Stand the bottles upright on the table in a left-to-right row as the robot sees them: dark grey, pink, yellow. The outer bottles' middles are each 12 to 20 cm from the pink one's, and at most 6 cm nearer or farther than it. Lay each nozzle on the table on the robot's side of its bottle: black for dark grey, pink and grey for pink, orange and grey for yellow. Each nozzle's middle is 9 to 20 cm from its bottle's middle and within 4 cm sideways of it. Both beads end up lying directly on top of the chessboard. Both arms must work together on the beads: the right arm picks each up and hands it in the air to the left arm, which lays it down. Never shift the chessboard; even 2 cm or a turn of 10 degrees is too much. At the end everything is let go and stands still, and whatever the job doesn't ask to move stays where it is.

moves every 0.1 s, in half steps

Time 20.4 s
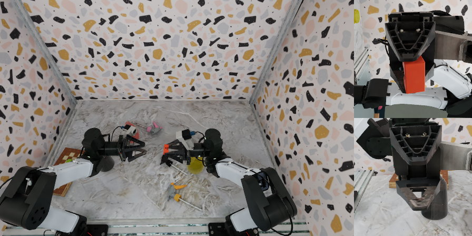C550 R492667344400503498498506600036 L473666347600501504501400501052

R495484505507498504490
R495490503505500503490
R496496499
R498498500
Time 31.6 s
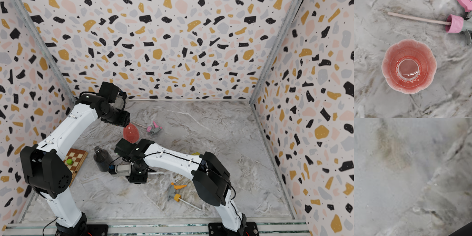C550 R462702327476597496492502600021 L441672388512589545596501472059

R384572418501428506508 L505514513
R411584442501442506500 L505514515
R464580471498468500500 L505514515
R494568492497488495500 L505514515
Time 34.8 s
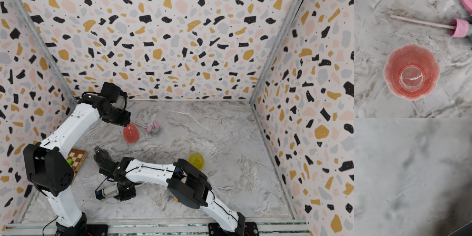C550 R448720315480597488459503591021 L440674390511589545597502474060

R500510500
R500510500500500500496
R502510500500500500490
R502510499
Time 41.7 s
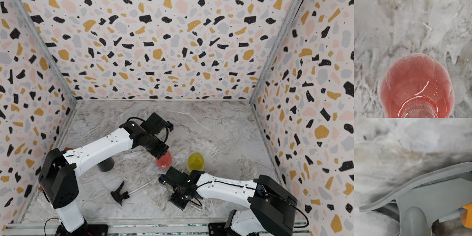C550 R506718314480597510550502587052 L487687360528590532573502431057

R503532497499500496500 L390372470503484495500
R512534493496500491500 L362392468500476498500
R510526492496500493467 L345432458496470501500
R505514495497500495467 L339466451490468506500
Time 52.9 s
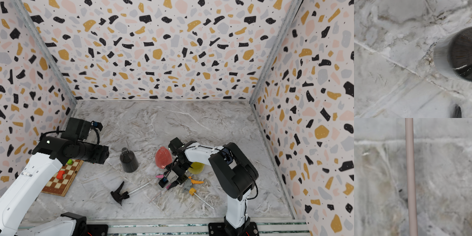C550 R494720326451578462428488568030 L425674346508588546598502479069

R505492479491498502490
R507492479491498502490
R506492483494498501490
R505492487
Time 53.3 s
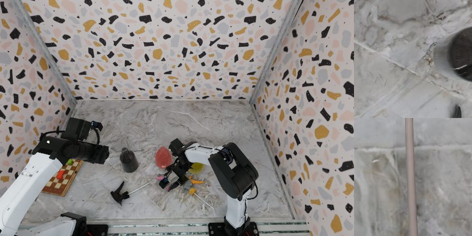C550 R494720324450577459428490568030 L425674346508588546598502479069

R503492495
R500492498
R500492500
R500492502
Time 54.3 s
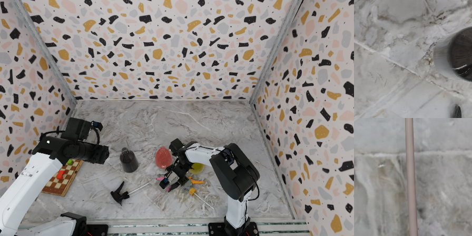C550 R494718323450576459427490568030 L425674346508588546598502479069

R500502502500502500519
R500502502500500500517
hold
hold
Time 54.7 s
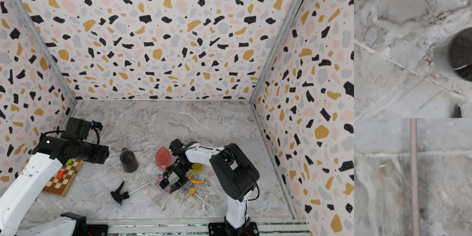C550 R494719323450576459427490568047 L425674346509588546598502479069

hold
R500500502
R502500500
R511468505
R519434508498500500500
R552394514498508500523
R582368519500514500523
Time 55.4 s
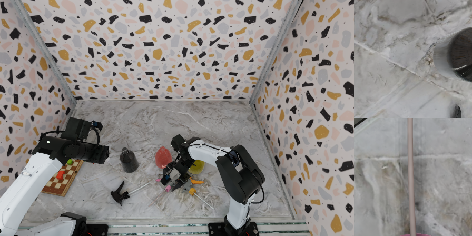C550 R497709325449576461429488569064 L425673346509588546598502479069

R623378508497528497512
R647400493493536496500
R655430487493542496500
R652454482493546496500
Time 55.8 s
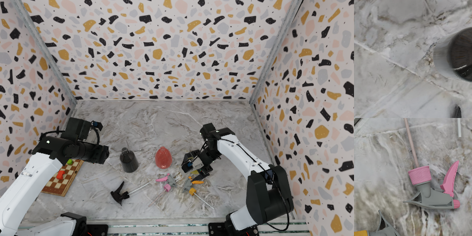C550 R519692330439576478448483584070 L425673346509588546598502479069

R613490475489536495500
R574518472484526496500
R535526473484510496500
R517518481488504497500
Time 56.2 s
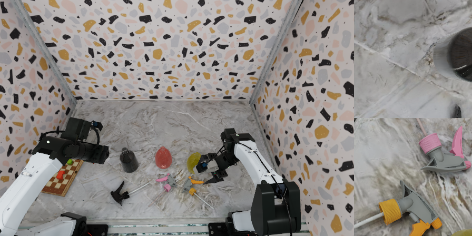C550 R530692328436576484461486591070 L425673346509588546598502479069

R509506490495500497500
R508504492495500497500
R508504492495500497500
R508504492495500497500
R508504494
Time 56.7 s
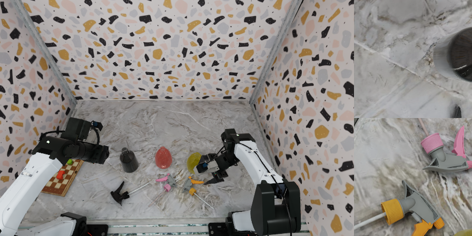C550 R530692327436575484461487591070 L425673346509588546598502479069

R505506495
R505506497
R505504497
R502504499
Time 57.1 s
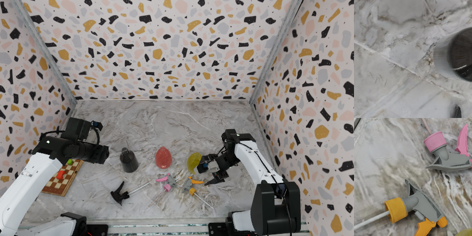C550 R531692327437576483461488591070 L425673346509588546598502479069

hold
hold
hold
hold
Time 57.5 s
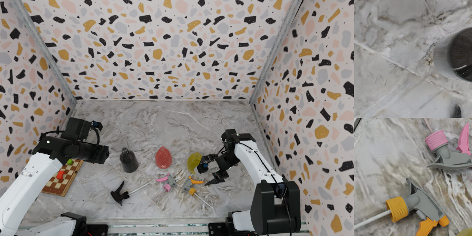C550 R531692327437576483461489591070 L425673346509588546598502479069

hold
hold
hold
hold
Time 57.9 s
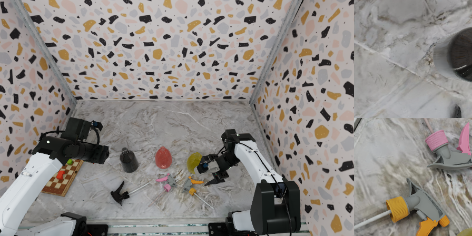C550 R531692327437576482461489591070 L425673346509588546598502479069

hold
hold
hold
hold
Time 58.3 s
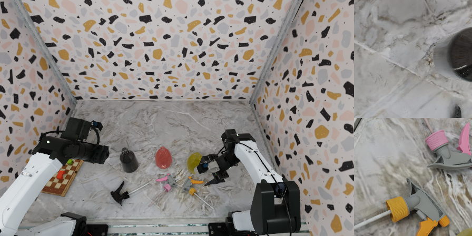C550 R531692327437576482461489591070 L425673346509588546598502479069

hold
hold
hold
hold
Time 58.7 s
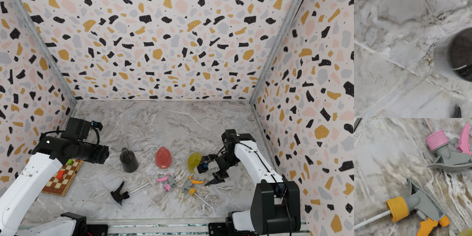C550 R531692327437576482461489591070 L425673346509588546598502479069

done
